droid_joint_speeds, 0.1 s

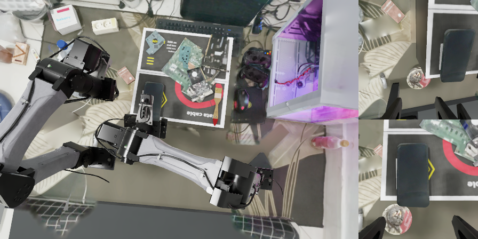R joints 78 118 97 -63 30 76, 169 80 316, 50 -2 -86, 0 -100 2, 91. L joints -15 79 63 -67 9 -15, 239 222 344, 8 -17 -98, -2 -99 17, 45. Camera 105 -25 1028, 10 0 -99, 13 -99 1

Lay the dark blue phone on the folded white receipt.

[0.00, 0.00, 0.03, -0.01, 0.00, 0.00, 0.00, 0.00, 0.00, 0.00, 0.00, 0.00, 0.00, 0.50]
